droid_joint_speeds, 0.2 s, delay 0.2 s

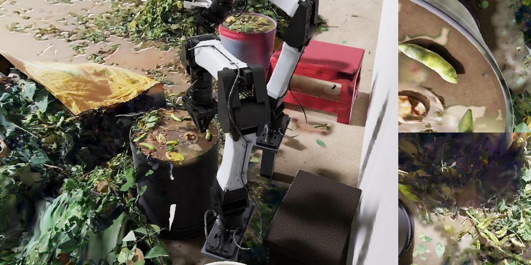R joints -12 76 96 -83 -5 -11, 273 -274 504, 47 0 -88, 0 -100 0, 95. L joints -48 79 75 -86 0 75, 146 69 377, -1 1 -100, -84 55 1, 8. Camera -196 923 1048, 30 -74 -60, -93 -38 0

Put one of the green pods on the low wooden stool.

[0.00, 0.00, 0.00, 0.00, 0.00, 0.00, 0.00, 0.01, 0.01, 0.02, -0.01, 0.00, 0.01, 0.93]
